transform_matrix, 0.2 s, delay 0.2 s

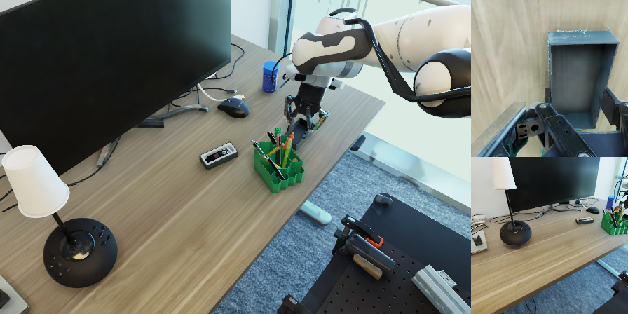R 641 -299 26, -4 35 -94, -100 -9 1, 53. Camera 232 436 842, 44 -49 -75, -74 -67 0
matrix: 0.083 -0.996 -0.039 0.641 -0.932 -0.091 0.352 -0.299 -0.354 0.007 -0.935 0.026; gripper: 0.053

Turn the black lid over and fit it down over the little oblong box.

matrix: 0.092 -0.995 -0.043 0.646 -0.935 -0.101 0.339 -0.302 -0.341 0.009 -0.940 0.020; gripper: 0.040
